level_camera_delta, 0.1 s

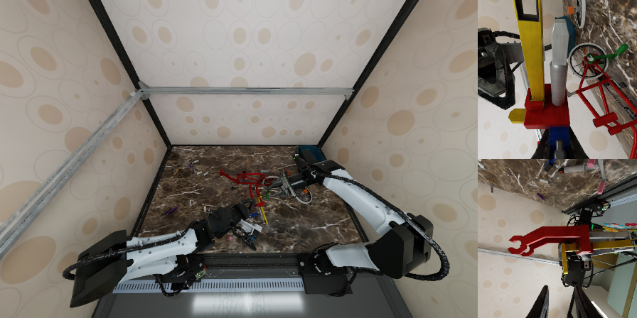R 130 534 277, -89 41 -18, 31 27 -91, 27. L 63 586 259, 73 17 66, -34 93 14, 13. Camera 793, 1 76 65, 100 -1 0

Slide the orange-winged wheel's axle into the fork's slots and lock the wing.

R502504499497498499501 L500500500500500500487
